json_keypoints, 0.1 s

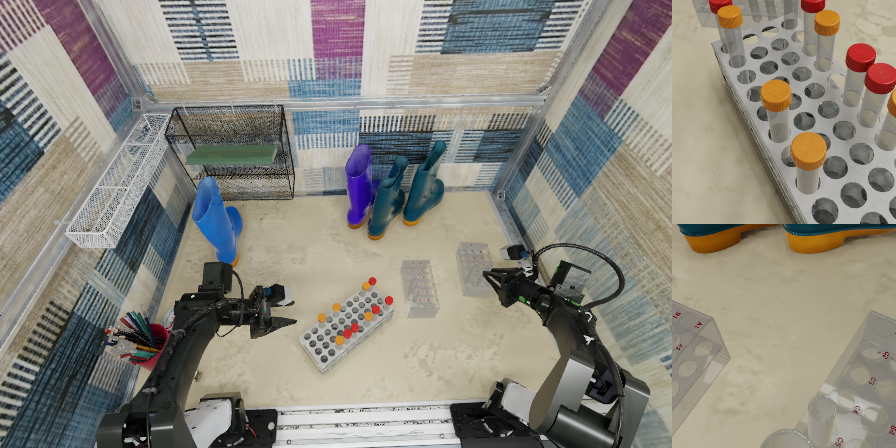R 310 -348 145, 77 43 -47, 46 -89 -5, 14. L 210 168 170, 18 -85 -50, -98 -17 -7, 41. Camera -107 58 887, 63 -1 -78, -3 -100 -1
{"right": {"points": [217.1, -399.7, 201.2, 301.9, -333.3, 145.5, 317.5, -363.5, 143.8]}, "left": {"points": [188.3, 269.3, 229.4, 180.4, 162.4, 167.3, 240.6, 173.0, 171.7]}}

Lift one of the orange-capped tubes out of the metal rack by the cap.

{"right": {"points": [216.9, -403.0, 208.7, 305.3, -339.7, 155.7, 319.4, -366.9, 155.6]}, "left": {"points": [179.8, 270.7, 218.9, 166.4, 163.9, 157.5, 227.4, 174.6, 156.8]}}
